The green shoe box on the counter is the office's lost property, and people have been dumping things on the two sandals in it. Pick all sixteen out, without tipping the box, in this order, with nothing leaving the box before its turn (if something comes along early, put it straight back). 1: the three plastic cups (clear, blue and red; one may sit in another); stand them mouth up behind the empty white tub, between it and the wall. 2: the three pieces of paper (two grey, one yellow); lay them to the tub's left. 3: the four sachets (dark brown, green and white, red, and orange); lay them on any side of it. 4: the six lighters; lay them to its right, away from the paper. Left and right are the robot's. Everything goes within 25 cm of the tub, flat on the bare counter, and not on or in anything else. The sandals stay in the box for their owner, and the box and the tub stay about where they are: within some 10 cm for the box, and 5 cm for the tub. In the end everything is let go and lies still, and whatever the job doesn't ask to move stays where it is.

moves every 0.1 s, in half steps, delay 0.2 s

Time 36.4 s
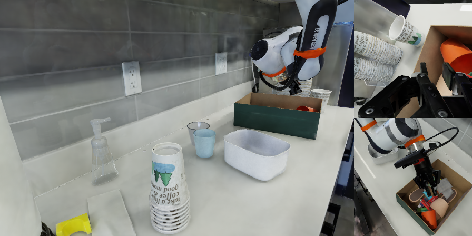C519 R629554484570549551498573432024e582452361

R539628546506496497500
R542604558506496497500
R540574564506496497500
R536554563506496499500
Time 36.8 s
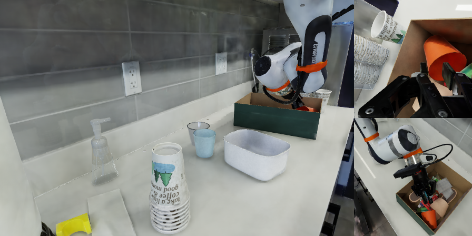C519 R635571485571550550497572431024e579460368

R530540557506494499500
R523536550506494499500
R512530539504494502500
R503526530504496502500
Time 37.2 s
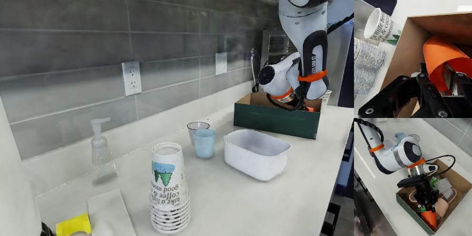C519 R641576491571549550498573432024e579467374

R496522524
R496520520
R496520519504496502476
R498520516504496502476
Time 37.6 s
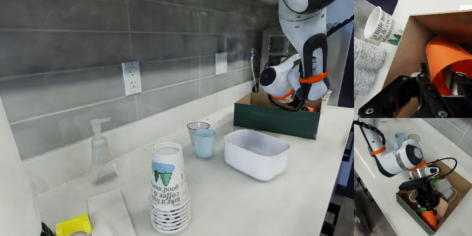C519 R641576492571549551498573432022e579469376

R499518514504496500480
R501512512502498500489
R503508506
R502506504
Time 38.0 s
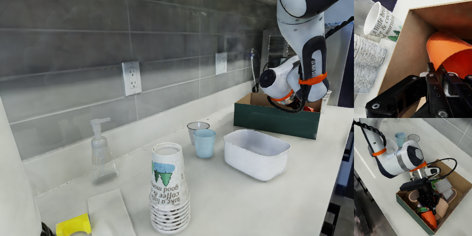C519 R641578494570548552499574433004e578470377

R502504502
R502504502
R502504502
R502504502
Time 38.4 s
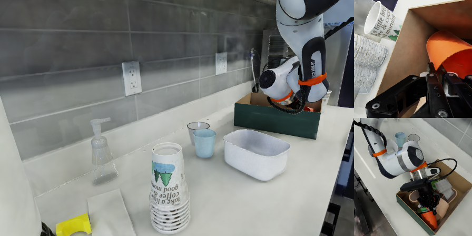C519 R641578494570548552499574433004e578471377

R502504500
R502484500
R502464500
R502428500
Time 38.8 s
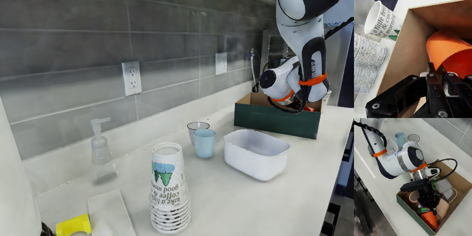C519 R641578494570549553499574433004e578471377

R500392498
R497358492
R496336484
R497352474
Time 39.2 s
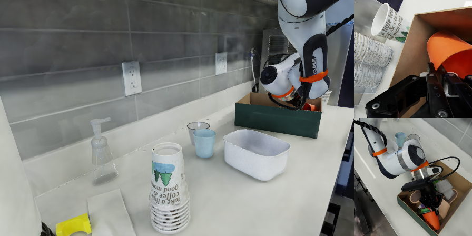C519 R641570498569548555500575434004e580467375

R498378462494504501496
R498426456492506501496
R497462454492506499496
R498486456490506499496
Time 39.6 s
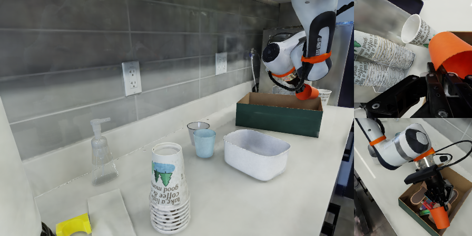C519 R641551500568547556500577436004e584458370

R496494460492504499496
R496492464492504499496
R497490466492504499496
R495488470494504499496
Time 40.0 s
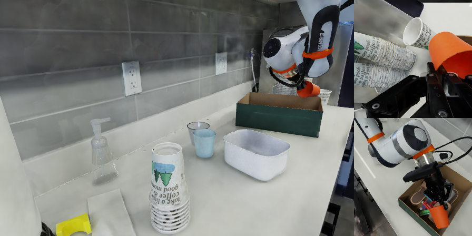C519 R641550498569547555500576435004e585455368

R496488478
R499490486
R501494494
hold
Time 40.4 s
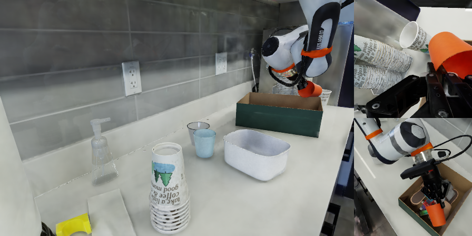C519 R641549494570548553500574433004e586453366

R502500504
R501502506
R501502506
R501502506
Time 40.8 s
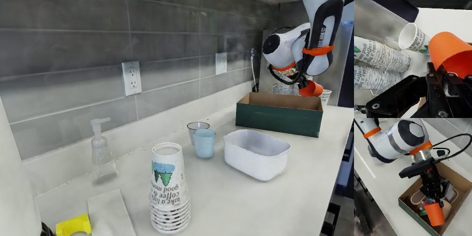C519 R641549493570549552499574433004e587451364

R501502506
R501502506
R501502506
R501502506
R473486493497500510496
R446468479492502519496
R395468454483502536496
R354468430477502551496
R330474406472502561496
R322480391470500565496
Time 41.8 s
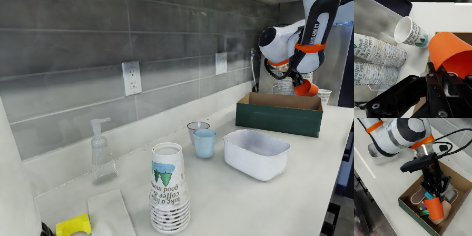C519 R626547490562563547485568428004e591446359

R324482387470500565496
R330484386470500565496
R334490390470500565496
R337496395470500563496
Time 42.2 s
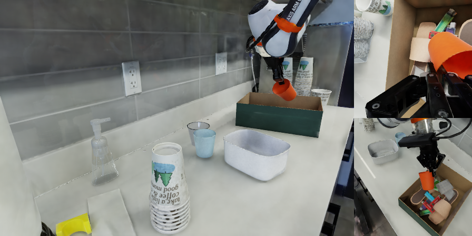C519 R601545478541584536466551421004e597440352

R339510399474500559496
R342522403475502555496
R344536405477502551496
R348544408479502548496
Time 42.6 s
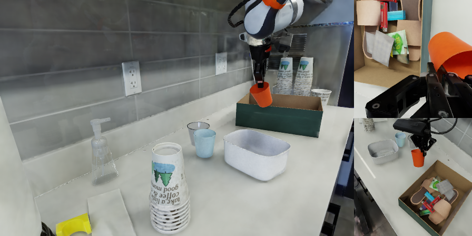C519 R571548462509598520451522416004e600436346

R355558416479502550496
R362570425481504550496
R407600455486504542496
R452628481491504531496
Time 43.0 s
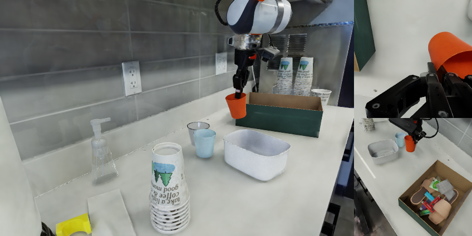C519 R548555448485599507448498415004e598437346

R488630503496502519496
R507620513499502508496
R510588517
R504558520e490526539
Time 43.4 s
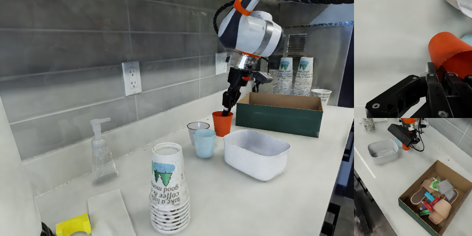C519 R542575443471596501448485416004e592442353

R500528522506502501496e498514524
R500510522506502501496
R502500520506502501496
R504498518506500499496
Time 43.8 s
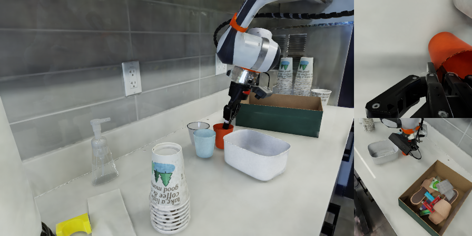C519 R542580443471596500447484416004e590445357

R504500516506500499496
R504500516506500499496
R505502512
R505502508
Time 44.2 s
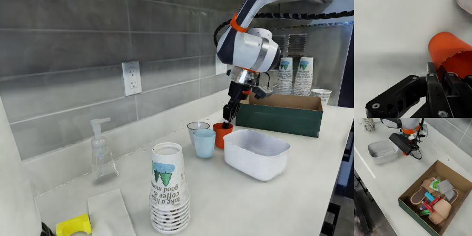C519 R542580444470595502447485416004e591445357

R502504504
hold
hold
hold
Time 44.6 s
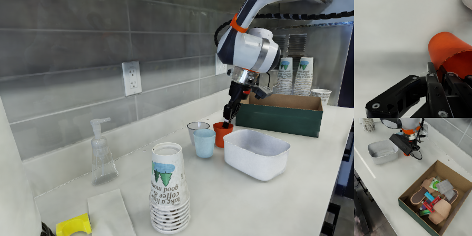C519 R542580445471596503447486416004e591445357

hold
hold
R500500500500500500520
R500500500500500500520
R500500500500500500518
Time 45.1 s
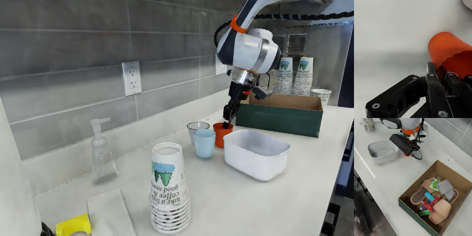C519 R542580445471596503447487416006e591445357

R500500500500500500509
hold
hold
hold
